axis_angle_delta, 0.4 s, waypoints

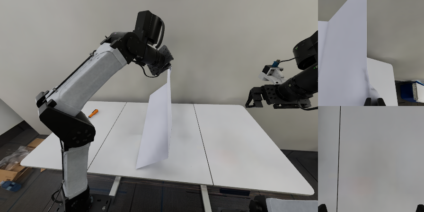R 282 -356 311, 48 -1 -88, -1 -100 1, 95. L 435 -7 412, 77 -43 -47, -4 -76 65, 8. Camera -65 -14 567, 79 10 -61, 9 -100 -4

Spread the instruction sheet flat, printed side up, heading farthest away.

right position: 0.0 0.0 0.0
left position: 0.3 5.9 1.3; rotation: -0.65 0.75 -0.15 7.1; gripper: 0.0
